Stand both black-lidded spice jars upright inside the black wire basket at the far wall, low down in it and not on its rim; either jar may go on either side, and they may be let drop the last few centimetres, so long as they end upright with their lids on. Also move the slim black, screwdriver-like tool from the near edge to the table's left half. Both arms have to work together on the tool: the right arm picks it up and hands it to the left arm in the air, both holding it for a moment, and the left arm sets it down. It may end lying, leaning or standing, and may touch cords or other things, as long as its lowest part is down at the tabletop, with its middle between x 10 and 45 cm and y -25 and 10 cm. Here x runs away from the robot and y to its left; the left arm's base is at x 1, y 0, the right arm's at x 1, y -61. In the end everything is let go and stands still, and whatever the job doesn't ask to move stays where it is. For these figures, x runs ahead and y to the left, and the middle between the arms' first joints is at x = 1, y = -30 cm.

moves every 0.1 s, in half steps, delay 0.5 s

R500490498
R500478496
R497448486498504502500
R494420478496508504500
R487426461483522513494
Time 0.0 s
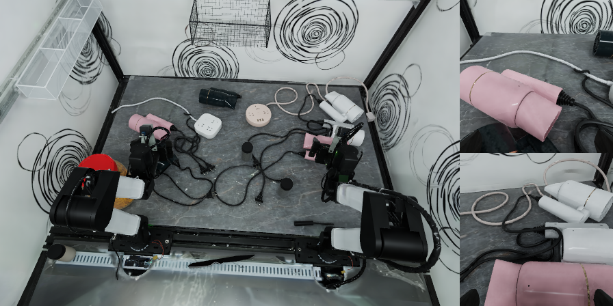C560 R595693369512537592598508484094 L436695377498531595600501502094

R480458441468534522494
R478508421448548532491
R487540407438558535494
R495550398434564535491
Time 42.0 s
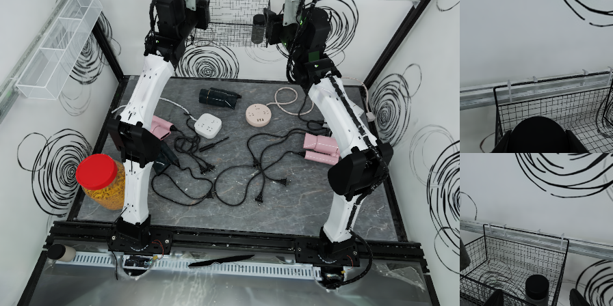C560 R537601421468494595595500532054 L484605443533501594594498467042

L505546520490500505500
L505546520490500505500
L505544518490500503500
L503528512494500502500
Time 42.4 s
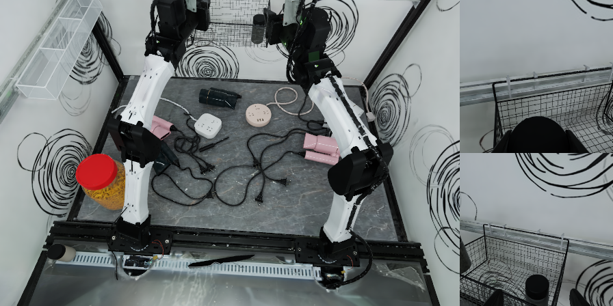C560 R537601421468494595595500532054 L484607443533503594594498467042

L500506502
hold
hold
L500498500500500500514
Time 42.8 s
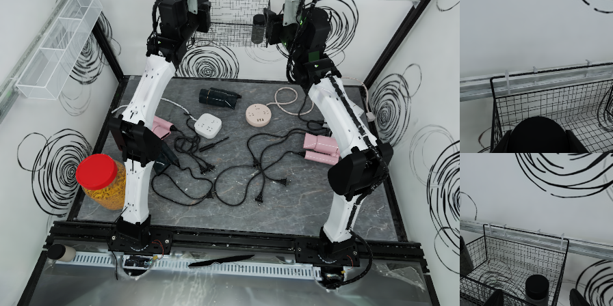C560 R537601421468494595595500532054 L485610445533506594594498467042

L500498500500500500513
L500498500500500500509
L500506502
L500508502
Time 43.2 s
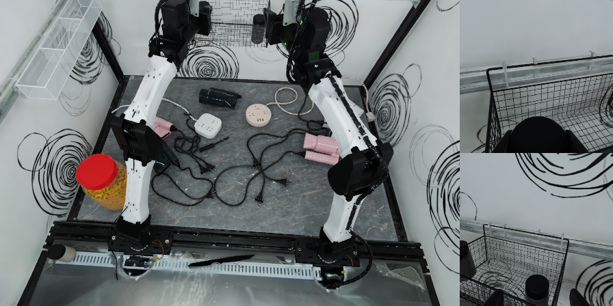C560 R537601421468494595595500532054 L485613445533508594594499467042

L500508502
L500498498
L497488492500500500500
L492462478506500498500
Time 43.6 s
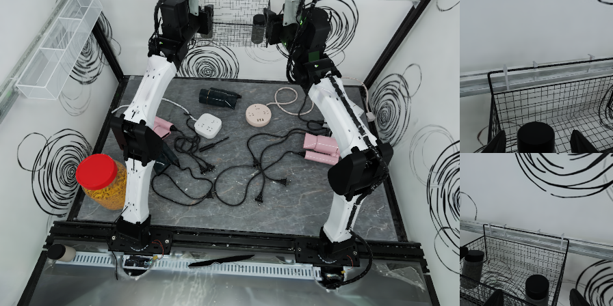C560 R537601421468494595595500532054 L485611445533507594594499467054

L490440467510500497500
L480430439508500497500
L469414410508500497500
L462414388506500498500
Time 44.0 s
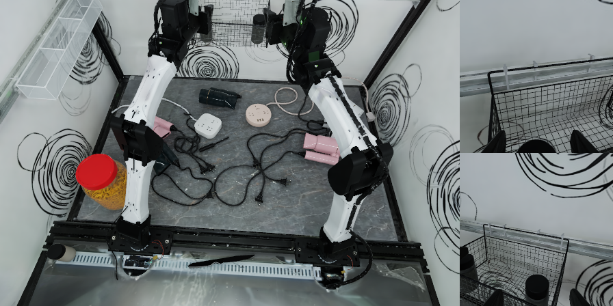C560 R537601421468494595595500532054 L485611445533507594594499467054

L461410382508500497500
L469426404510500497500
L477452429506500498500
L487476461
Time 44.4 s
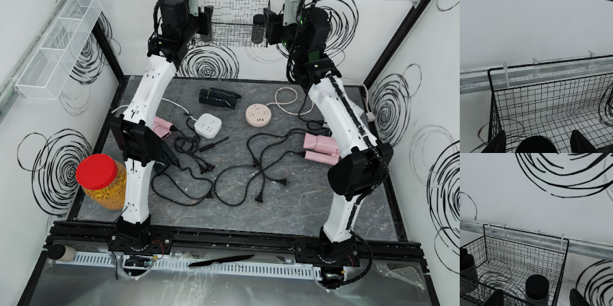C560 R537601421468494595595500532054 L484612443533510594594498467054

L492488478
L495488484
L495480484
L495480484
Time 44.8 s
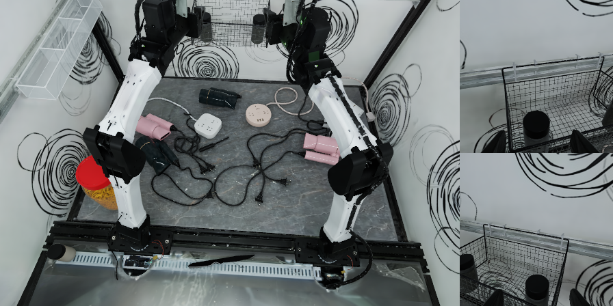C560 R537601421468494595595500532054 L479603428533510594594498467054

L495478484
L495478484
L495476484
L495480488
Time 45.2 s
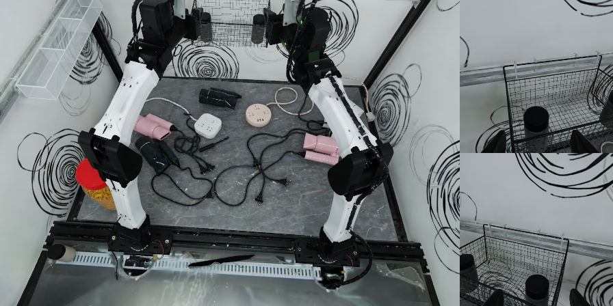C560 R537601421468494595595500532054 L478603426533510594594498467054

L498488494
L500500502
L502508506
L502510506
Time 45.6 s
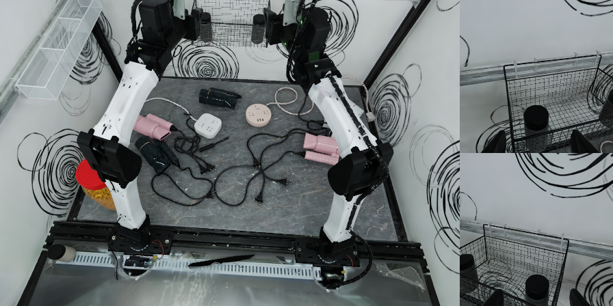C560 R537601421468494595595500532054 L478603425533510594594498467054

L502508506
L502510506
L502508506
L502508506
